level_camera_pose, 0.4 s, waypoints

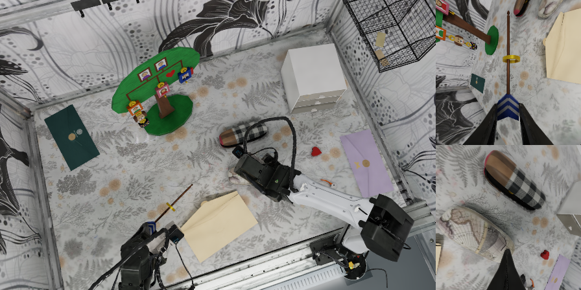R 138 1027 236, 0 87 49, 64 -37 67, 0. L -182 921 35, -2 71 70, 59 58 -57, 31. Camera 1112, 0 96 28, 100 0 0
R534757309500587549564463567000 L454730259498571570559558443031

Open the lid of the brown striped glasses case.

R536753314493581558531446578000 L455730259498571570559558443000
